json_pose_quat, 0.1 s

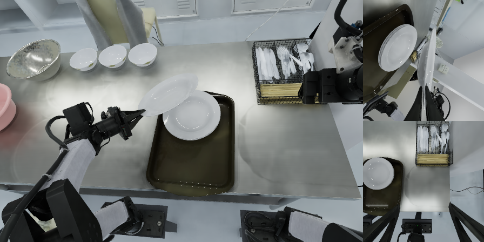R 276 -276 315, 48 0 -88, 0 -100 0, 90. L 311 203 185, 63 -73 -25, 50 15 85, 4. Camera -24 -23 713, 49 15 -86, 7 -99 -13
{"right": {"position": [0.276, -0.276, 0.315], "rotation": [0.001, -0.969, 0.000, -0.249], "gripper": 0.090}, "left": {"position": [0.311, 0.203, 0.185], "rotation": [0.610, 0.649, 0.449, 0.065], "gripper": 0.004}}

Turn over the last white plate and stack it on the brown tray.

{"right": {"gripper": 0.092}, "left": {"position": [0.323, 0.173, 0.169], "rotation": [0.580, 0.724, 0.345, 0.141], "gripper": 0.000}}
